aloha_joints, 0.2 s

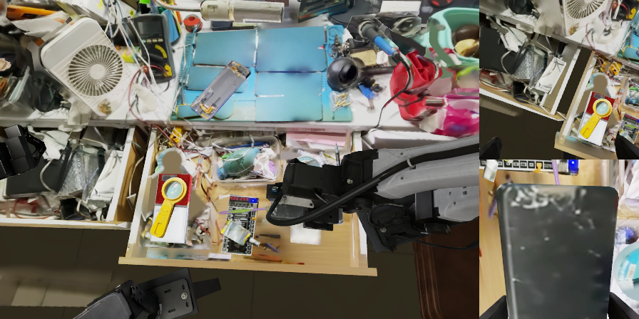R joints 64 78 30 -28 0 -4, 101 -101 -7, 10 22 -97, 92 -38 1, 77. L joints 12 77 99 -85 6 12, 274 349 302, 47 -1 -88, -3 -100 -1, 92. Camera -3 3 702, 35 2 -94, -30 -95 -13
[0.201, 1.341, 1.723, -1.479, 0.109, 0.209, 1.00, 1.109, 1.369, 0.519, -0.485, -0.002, -0.061, 0.84]

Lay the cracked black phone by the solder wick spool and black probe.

[0.201, 1.341, 1.723, -1.479, 0.109, 0.209, 1.00, 0.910, 1.403, 0.611, -0.525, -0.069, -0.301, 0.40]
